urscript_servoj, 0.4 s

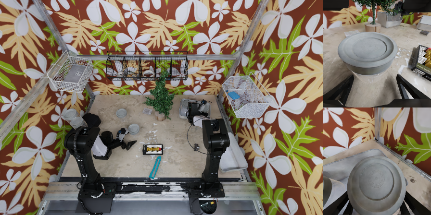R joints 5 116 68 8 41 27, 506 -365 83, 63 -59 -50, -67 -74 4, 77. L joints -4 115 20 67 44 18, 331 160 21, 57 -74 -35, -78 -62 3, 90. Camera -119 -57 906, 63 0 -78, -1 -100 0
servoj([0.0913, 2.0223, 1.1869, 0.1314, 0.7110, 0.4686]) # right
rq_move(40) # right
servoj([-0.0687, 2.0041, 0.3482, 1.1653, 0.7620, 0.3093]) # left
rq_move(1) # left

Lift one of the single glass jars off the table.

servoj([0.0637, 2.1171, 1.2620, 0.1860, 0.6704, 0.4398]) # right
rq_move(86) # right
servoj([-0.1104, 2.0523, 0.4082, 1.2026, 0.7019, 0.2711]) # left
